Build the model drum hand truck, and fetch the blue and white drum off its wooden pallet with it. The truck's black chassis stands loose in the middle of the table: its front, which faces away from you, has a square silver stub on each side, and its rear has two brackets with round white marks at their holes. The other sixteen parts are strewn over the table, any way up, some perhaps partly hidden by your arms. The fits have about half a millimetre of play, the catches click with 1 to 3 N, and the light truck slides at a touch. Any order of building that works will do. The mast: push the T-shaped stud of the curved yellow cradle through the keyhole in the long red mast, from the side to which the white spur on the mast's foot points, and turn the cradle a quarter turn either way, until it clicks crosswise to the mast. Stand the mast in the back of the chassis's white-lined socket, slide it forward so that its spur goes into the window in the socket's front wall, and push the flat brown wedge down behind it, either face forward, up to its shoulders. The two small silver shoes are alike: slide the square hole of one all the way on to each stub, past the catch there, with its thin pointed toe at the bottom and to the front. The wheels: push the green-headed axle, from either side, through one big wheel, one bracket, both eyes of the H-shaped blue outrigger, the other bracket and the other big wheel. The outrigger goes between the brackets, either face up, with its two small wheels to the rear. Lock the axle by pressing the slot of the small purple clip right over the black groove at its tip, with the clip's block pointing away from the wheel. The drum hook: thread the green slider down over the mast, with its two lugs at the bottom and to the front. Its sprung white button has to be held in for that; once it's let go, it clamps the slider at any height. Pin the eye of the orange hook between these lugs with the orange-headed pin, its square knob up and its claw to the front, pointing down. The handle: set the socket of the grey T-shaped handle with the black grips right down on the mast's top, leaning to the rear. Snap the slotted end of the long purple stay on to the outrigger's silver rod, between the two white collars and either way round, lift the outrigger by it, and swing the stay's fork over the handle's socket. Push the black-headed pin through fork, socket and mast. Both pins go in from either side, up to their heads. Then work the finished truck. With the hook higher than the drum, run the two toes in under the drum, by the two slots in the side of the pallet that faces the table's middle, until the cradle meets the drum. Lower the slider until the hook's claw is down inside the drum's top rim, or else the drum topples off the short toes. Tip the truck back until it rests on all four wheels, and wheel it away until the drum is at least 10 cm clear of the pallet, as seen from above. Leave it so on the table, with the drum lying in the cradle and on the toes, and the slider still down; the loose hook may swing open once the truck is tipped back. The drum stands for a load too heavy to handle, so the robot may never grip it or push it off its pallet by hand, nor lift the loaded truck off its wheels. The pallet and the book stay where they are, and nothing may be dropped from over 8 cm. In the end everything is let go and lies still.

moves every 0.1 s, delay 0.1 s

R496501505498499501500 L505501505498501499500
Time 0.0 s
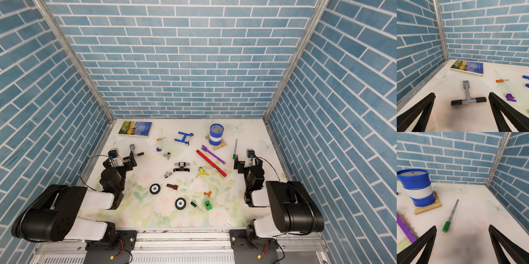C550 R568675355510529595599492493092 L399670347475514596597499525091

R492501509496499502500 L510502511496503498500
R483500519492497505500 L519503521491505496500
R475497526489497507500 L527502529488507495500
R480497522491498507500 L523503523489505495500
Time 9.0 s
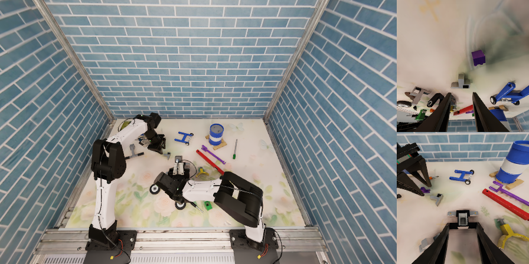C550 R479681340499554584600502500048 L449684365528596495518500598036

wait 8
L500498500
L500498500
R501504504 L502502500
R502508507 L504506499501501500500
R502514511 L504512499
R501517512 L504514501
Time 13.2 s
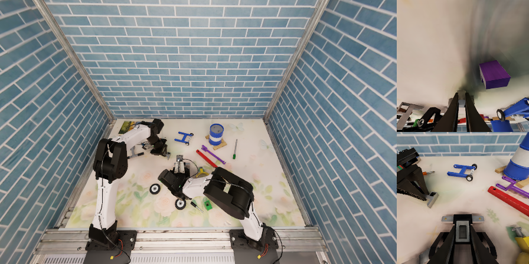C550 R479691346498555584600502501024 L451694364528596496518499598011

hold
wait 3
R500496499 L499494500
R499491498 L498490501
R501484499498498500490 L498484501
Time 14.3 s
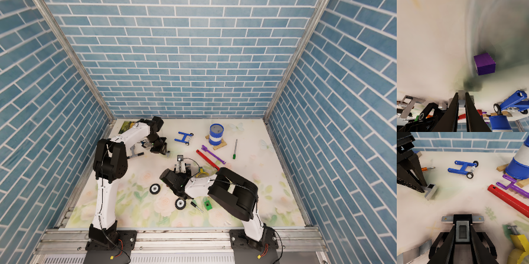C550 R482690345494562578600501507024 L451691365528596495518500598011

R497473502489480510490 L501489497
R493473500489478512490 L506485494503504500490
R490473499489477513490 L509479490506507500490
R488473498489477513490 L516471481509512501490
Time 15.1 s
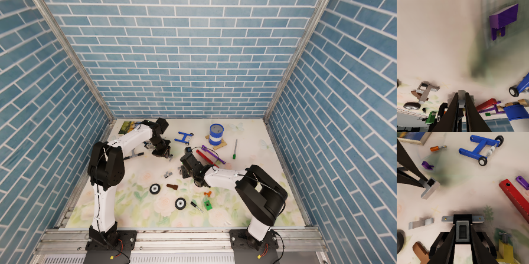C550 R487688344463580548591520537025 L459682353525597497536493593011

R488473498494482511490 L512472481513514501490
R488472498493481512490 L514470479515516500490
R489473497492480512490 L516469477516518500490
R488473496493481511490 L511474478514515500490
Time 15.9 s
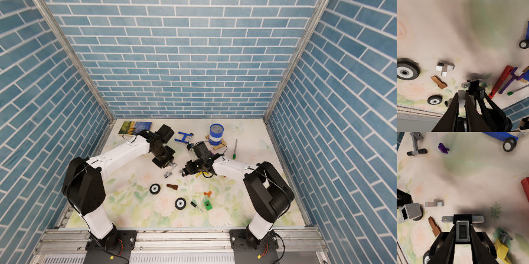C550 R489686343445582516575540552025 L465671333524597508563478575011

R489476498492479512490 L509479483517517498490
R488477498493481512490 L506484486515514499490
R491476496492480513490 L508485491516516498490
R492476493490478514490 L509487497518518498490
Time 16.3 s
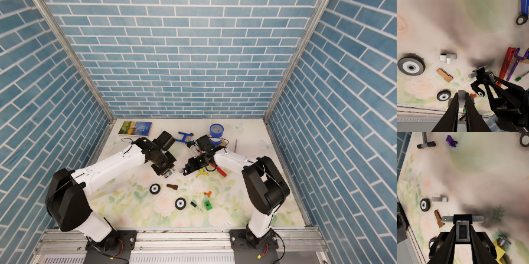C550 R489685343440580499565549557025 L467669326525596514573472562011

R493475493488476515490 L511491501520521499490
R495474492487475515490 L512491504521522499490
R496474488486476515490 L514490508522523498490
R497474485485477515490 L514489509523523498490
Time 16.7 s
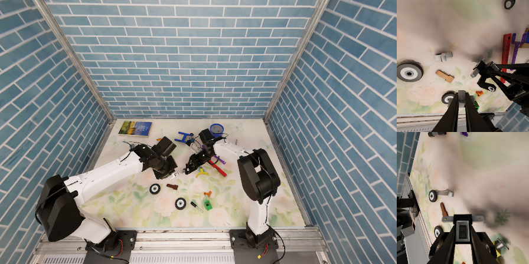C550 R489684344438575477550561562025 L468670324528594520585466541011

R497476484488482513490 L515488509523523498490
R496476484490487512490 L515486509523522498490
R495477486493491511490 L513485510520517497490
R494477491495495510490 L513485509520516497490
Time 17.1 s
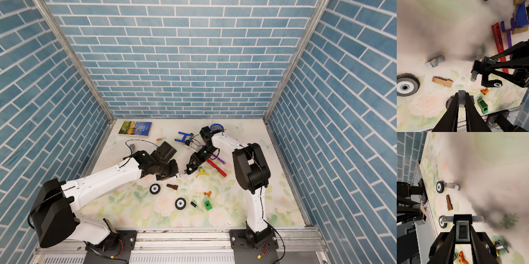C550 R490684342439571464541567563025 L470672324531591527591463519011

R493478495496497510490 L513485508520517498490
R493479498497499509490 L512485507519515498490
R492479499497499509490 L511484508517513497490
R492482500498500508490 L509484509514508496490
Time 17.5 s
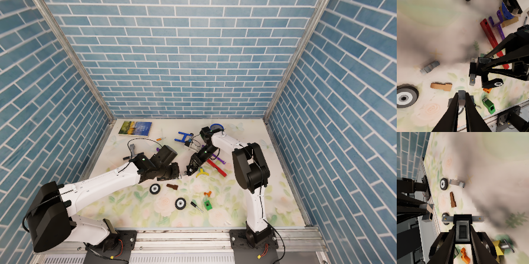C550 R489681341437568462537569563025 L471672323534589531593463503011

R494487499498500507490 L507484509511505496490
R496493498498500504490 L507485508510503496490
R498496498 L506485507509502496490
R499498499 L506485506508502496490
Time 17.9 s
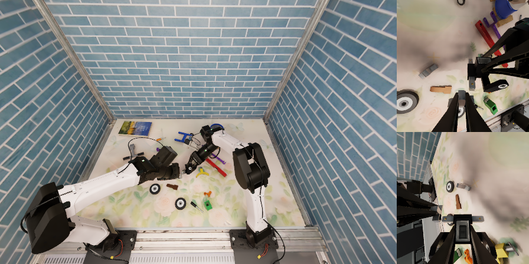C550 R488679341434565461534572561025 L472672324535588534593463500011

L504487506506501496490
L503491505504501497490
L502497503
hold
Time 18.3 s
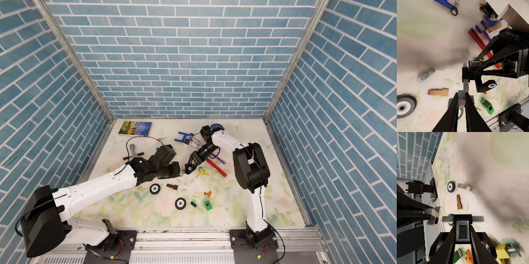C550 R488679341434564461534572561025 L473668325539584538592460496011

hold
hold
hold
hold
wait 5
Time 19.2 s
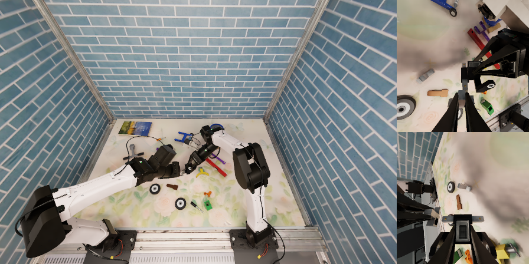C550 R488679341434564461533572561025 L473669325539584538592460496011

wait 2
L498502500500499500490
L497503502
L498504503
L500503505
L501503507
L502504507
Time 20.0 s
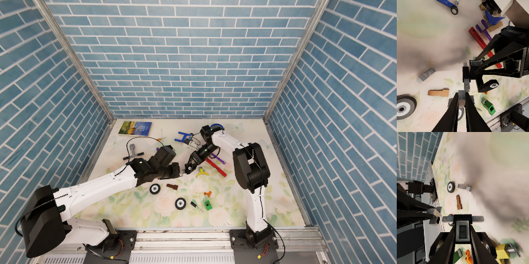C550 R488679341434564461534572561025 L473670325538584538592460496011

L502504507
L502505507
L502505506
L503503504
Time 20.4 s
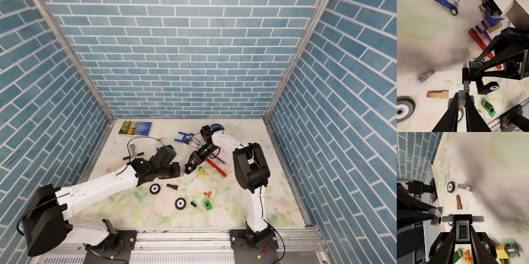C550 R488679341434564461534572561025 L473670326538584538592460496011

L503503504
L502503503
L500504504
L499504504
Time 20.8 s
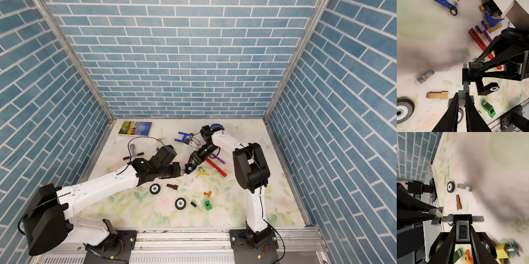C550 R488679341434565461534571561025 L473670326539584538591460496011

L499504504
L498503505
L499502505
L500502506
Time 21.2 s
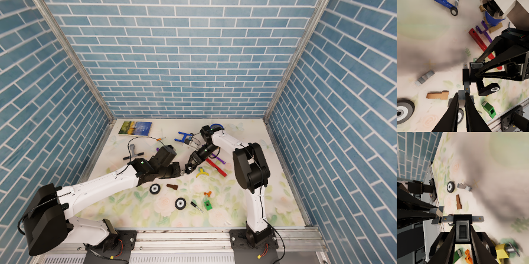C550 R488679341434565461534572561025 L473671327538584539592460496011

L502502504
L503502504
L504503504
L504504505
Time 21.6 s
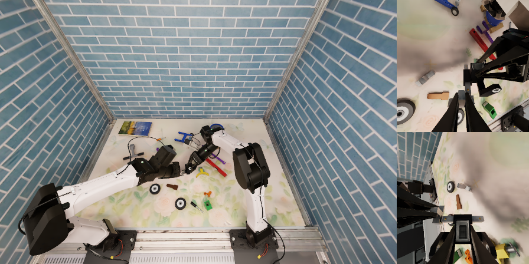C550 R488679341434565461534572561025 L473671327538584538592460496011

L504504506
R500499500499500500490 L503504508
R498498499 L503503508
R497497497 L503503508
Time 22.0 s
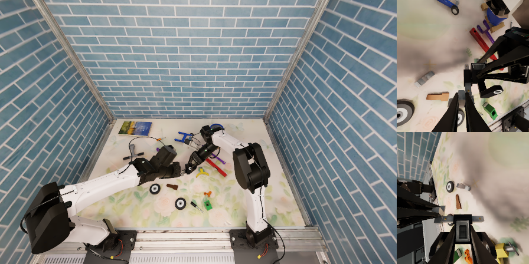C550 R488679341435566461535571562025 L473672327538584538592460496011

R496496497498500502490 L503503509501499499490
R497495497498500502490 L503503509
R497495497498500503490 L503504510
R496494497498500503490 L503505510
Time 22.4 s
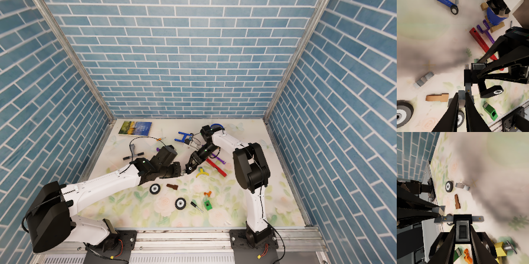C550 R488679341435566462535570562025 L474673327538584538592460496011

R496494496497500503490 L504506511
R496494495497499503490 L505507512
R495493495497499504490 L505508512
R495492494497499504490 L505508513
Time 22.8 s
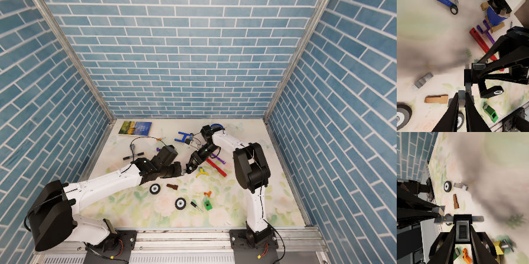C550 R489680342436568463537569562025 L474673328539584538592460496011

R493491493496499505490 L504508514
R492489491495499506490 L503509514
R500500500500500500490 L500500500500500500490
L500500500
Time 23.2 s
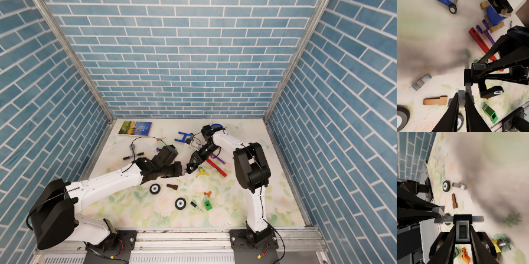C550 R490680343436568464537569563025 L475674329539584537591459496011

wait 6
L499499499
L499498498
L498496497
L497495497
L497496497
R501501502 L498497498
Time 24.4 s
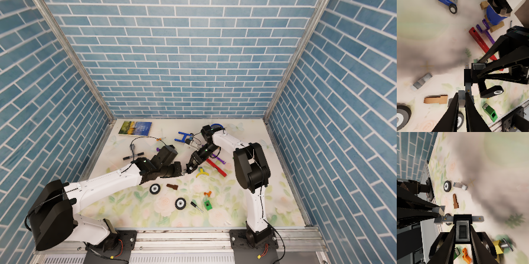C550 R489680342436567462536570562025 L474673328539584537591460496011

R502502502 L499498499
R502502503
R502502503
R502502503
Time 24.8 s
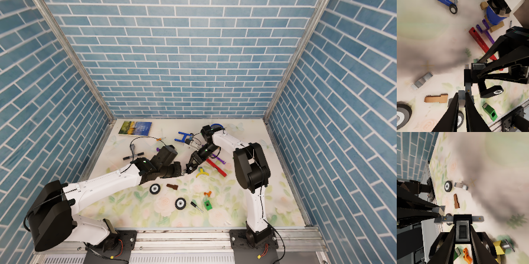C550 R489680342436566462536570562025 L474673328539584537591460496011

R502502503
R502502503
R502502503
R502502503
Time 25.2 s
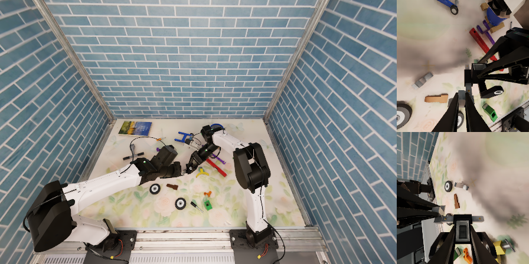C550 R489680342435566462536570562025 L474673328538584538592460497011

R502502503
R502502503
R502502503
R502502503
R502502503
R502502503
R502502502
R501502502
R501502502
R501502502
R500501502
hold
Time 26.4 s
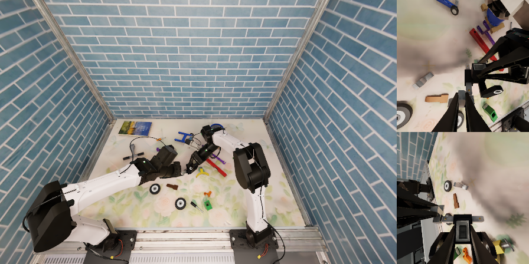C550 R489680342436567462537569562025 L474673328538584538592460497011

hold
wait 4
R501501501 L501500501501501499490
R502502501 L501499501502501497490
R502502501 L502499502502500497490
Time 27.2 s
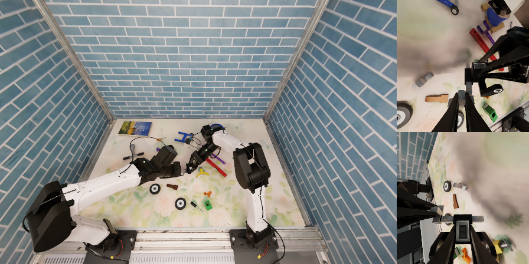C550 R489680342436567463536569563025 L473673327538584538592460497011

R501502500 L503498504504500496490
R501502499 L503496507504499497490
R501502499 L502497507503499497490
R501503499 L503496508502499498490
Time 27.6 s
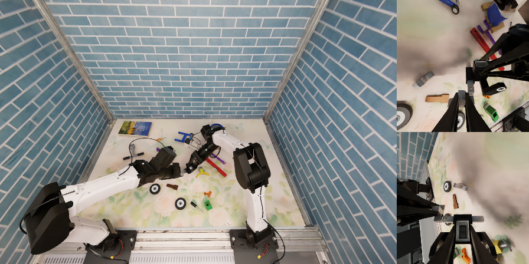C550 R489680342436567463536568563025 L473673327539583539591459496011

R501503499 L504497508502499498490
R501502499 L505498505
R501502499 L506498504
R501502499 L505498504
R501502499 L504499504
R501502499 L503499505
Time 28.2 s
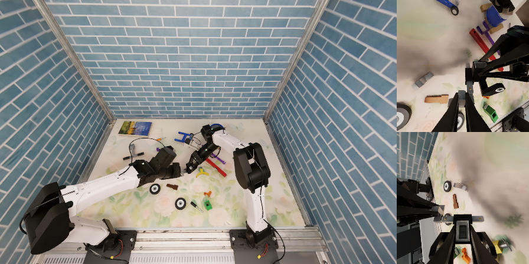C550 R489680342436567463536569563025 L474673327540583540591458496011

R501502500 L502500506
R501502500 L501500506
R500502500 L500499507
R500502500 L501499507
R500502500 L502498507
L504498506
L506497505
L507498505
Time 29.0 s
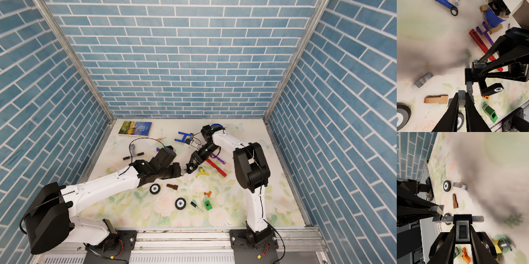C550 R489680342436567463536569563025 L474673327540583540591458496011

L507499504
L506500504
L505501503
L502501505
L500502506
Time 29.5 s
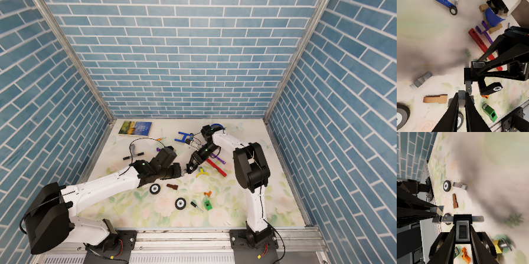C550 R489680342436567463536569563025 L474673327540583540591458496011

L498502507
L498501507
L500499508
L500498509
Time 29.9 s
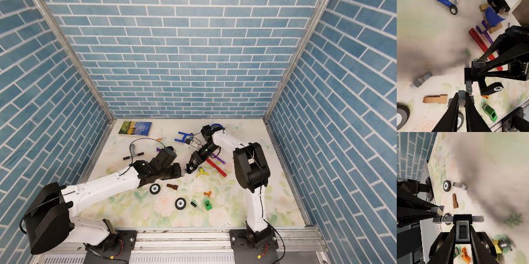C550 R489680342436567463536569563025 L474673327540583540591458496011

L502497509
L504497508
L505497507
L506498507
L506500508
L504502510
R499500499 L505503511
R499499499 L506504511
R498499498 L506504511
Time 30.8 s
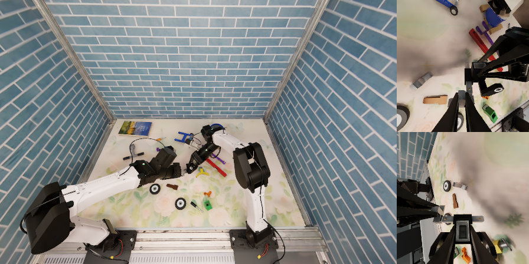C550 R489680342436567463536569563025 L474674328540583540591458496011

R497498497 L505503511
R497498497 L505502511
R497497497499500501490 L505503512
R497497497 L506503513
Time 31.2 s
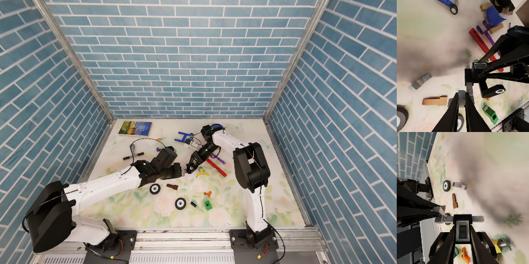C550 R490680342437568463537568563025 L474675328540583540591458496011

R497496496 L506504514
R496496496 L506505515
R496495496 L506505516
R495495495498500503490 L506506516
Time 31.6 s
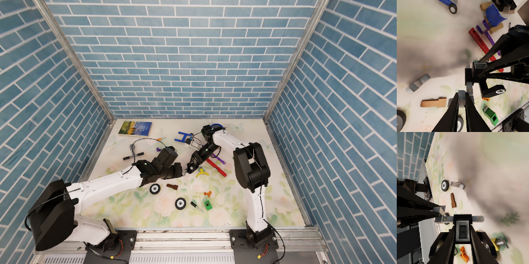C550 R491681343438569464538567564025 L475676329540583539590458496011

R495494494497500503490 L507507517
R494492492496500504490 L506506517
R492491490495500505490 L505506517
R491489488494500505490 L505506517503499500490
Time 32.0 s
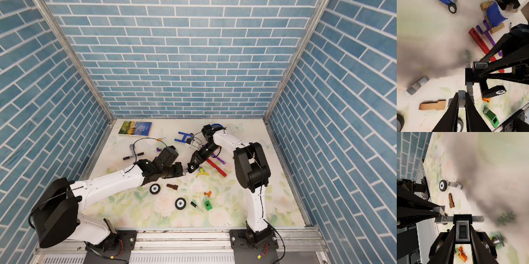C550 R491681344438570465539566565025 L475676330540583539591458496011

R490488487494499506490 L505506516503499500490
R491488486493499506490 L505506516503499500490
R490487486493499506490 L504506516503499500490
R492489488494500505490 L505505514503499499490
R493491490495500504490 L506505513503500499490
R494492491495500504490 L506504512
R495493492496500504490 L506504511
R496495494497500503490 L506503510502500499490
R496495494497500503490 L506503510
R496495494497500503490 L506503510
R496495494497500503490 L506503510
R496495494497500503490 L506504510
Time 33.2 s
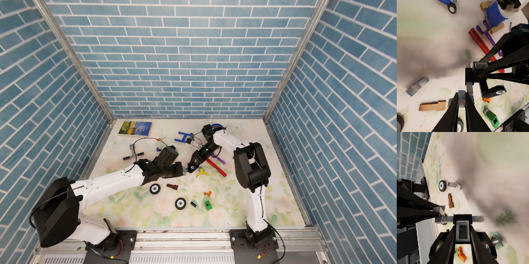C550 R491682345438571466539566565025 L476676330541583539590458496011

R496495493497500503490 L506503510
R495495493497500503490 L505503509
R495494493497500503490 L505502510
R495493494497500503490 L505501510
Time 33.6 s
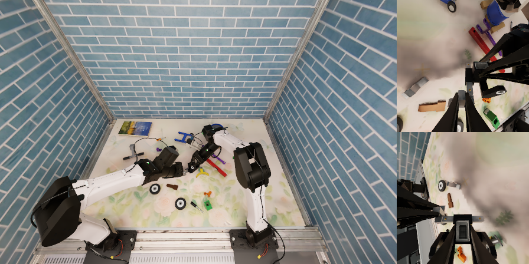C550 R492682344438571466540566564025 L476677330541583538591458496011

R495492494498499503490 L505501510
R495492494498499503490 L505501510
R495492495498499503490 L504498509504500497490
R495492495498499503490 L504495508506501495490
R495492495498499503490 L504494507506501495490
R495492495498499503490 L503494508506501495490
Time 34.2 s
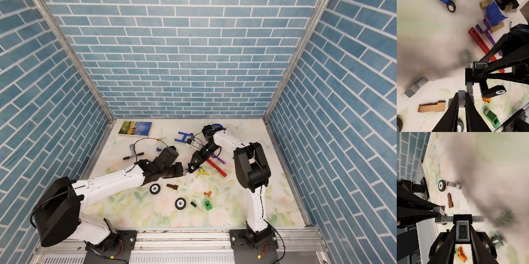C550 R492682344438570465540566563025 L476677329542582539590457494011

R495493496499499503490 L503494508505500496490
R496494497 L504496509505500496490
R496494498 L504496510504499497490
R496494498 L504497510504499497490
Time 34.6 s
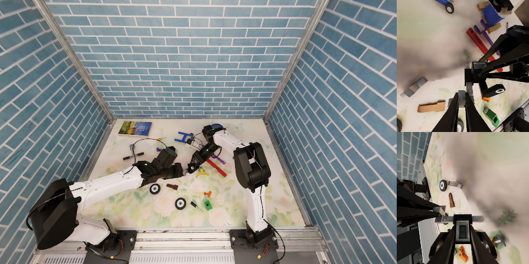C550 R491682344438570464539567563025 L476677329543581540589456493011

R496495498 L504497510504499497490
R496495498 L504497510504499497490
R496494498 L504497510504499497490
R496495498 L504497510504499497490
R496495498 L504497510504499497490
R496494498 L504497510504499497490
R496494498 L504497510504499497490
R496494498 L504497510504499497490
R496495498 L504497510504499497490
R496494498 L503497509503499498490
R496494498 L504498507503500498490
R496494498 L504499505502500499490
R496494498 L504499504
R496495498 L503499503
R496494498 L501497502
R496494498 L499495501
R496495498 L498495500
R497496499 L499495500
R499497500 L500496502
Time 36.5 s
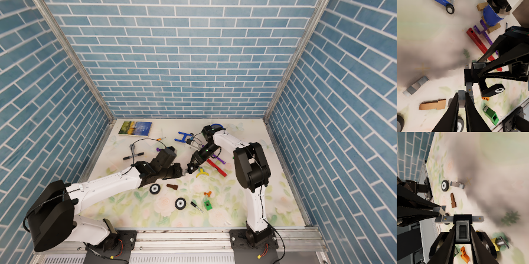C550 R490681343436568463538569562025 L475676328543581540589456493011

R500498502 L501498503
R501498502 L502498503
R501498502 L502498504
R501498502 L502498504
R501498502 L502498504
R501498502 L502498504
R501498502 L502498504
R501498502 L502496505501499500490
R501498502 L503494506
R501499502 L503494507
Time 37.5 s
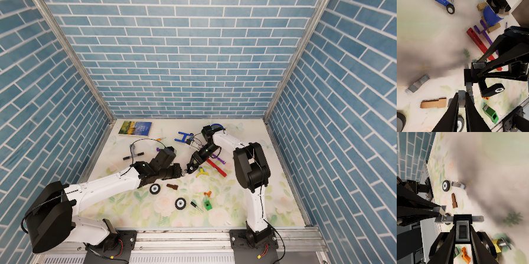C550 R490681342436568463537569562025 L475675328543581539589456493011

R501500502 L503495507500498500490
R501501502 L503496508
R501502502 L502497509
R501503502 L503498509
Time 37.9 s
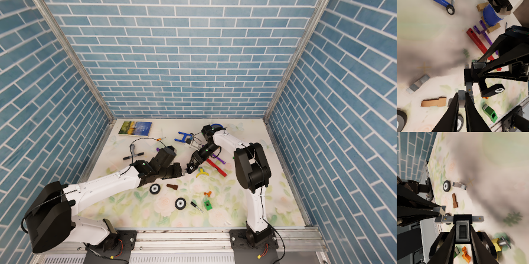C550 R490680342436568463537569562025 L475674328543582539590456494011

R501503502 L503499508
R501503502 L504499507
R501503502 L504499507
R501503501 L504499507
R501503501 L504499508
R501503501 L503499507
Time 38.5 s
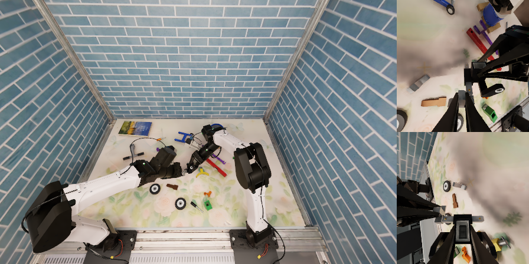C550 R490680343436568464537569563025 L475674328542582539590457494011

R501503501 L503499507
R501503501 L503499507
R501503500 L503499507
R500502500 L503498506
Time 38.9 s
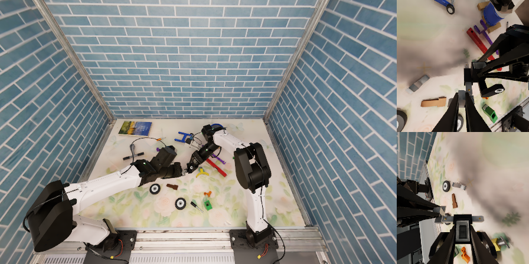C550 R490680343436568464537568563025 L475674328542582538590457494011

R500502500 L503498506
R500502500 L503496506503498499490
L504494506504498499490
R500502500 L504494506504498499490
L503493507505498499490
R500502499 L503494507505498499490
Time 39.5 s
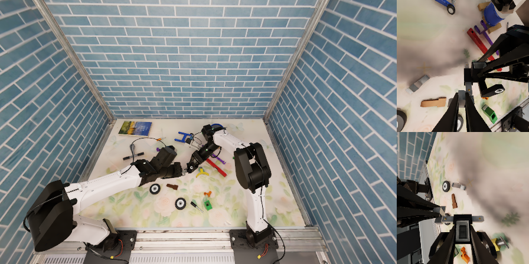C550 R490680343436568464537568563025 L475674328542582539590457495011

R500502499 L503494507505498499490
R501502499 L503494507504498499490
R501502499 L503494507504498499490
R501502499 L503494507504499498490
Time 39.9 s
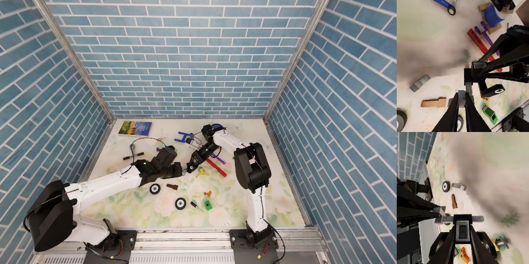C550 R490680343436568465537568564025 L475674329541582540590457495011

R501502499 L503495507504499498490
R500502498 L502495506503499498490
R500502498 L501497504
R500502497 L500498503
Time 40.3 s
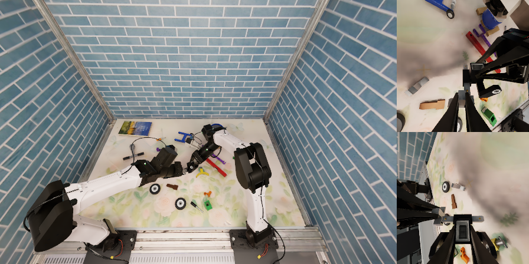C550 R490680344436568465537568563025 L476674329542581541590456494011

R500502497 L500498503
R500502497 L500498503
R500502497 L501498502
R500502497 L501498503
R500502497 L501498503
R500502497 L500499504
R500502497 L500499505
R500502497 L501498503
R500502497 L501497501
R500502497 L500494499
R500502497 L498492497
R500502497 L497491496
R500502497 L496490495
R500502498 L496491495
R501503500 L497492494
